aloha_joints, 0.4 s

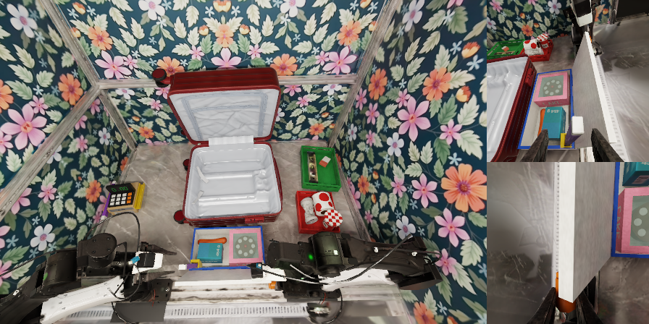R joints 88 44 55 -81 -9 -1, -17 -164 187, -14 36 -92, 99 1 -15, 21. L joints -69 17 47 -57 13 20, 27 140 261, 11 -88 -46, -98 -2 -20, 42. Camera -135 -72 897, 64 0 -77, -2 -100 -2
[-1.206, 0.303, 0.819, -0.993, 0.231, 0.349, 0.45, 1.531, 0.759, 0.963, -1.412, -0.163, -0.010, 0.22]

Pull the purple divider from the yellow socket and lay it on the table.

[-1.209, 0.308, 0.818, -0.976, 0.226, 0.348, 0.44, 1.531, 0.766, 0.947, -1.426, -0.164, -0.019, 0.10]
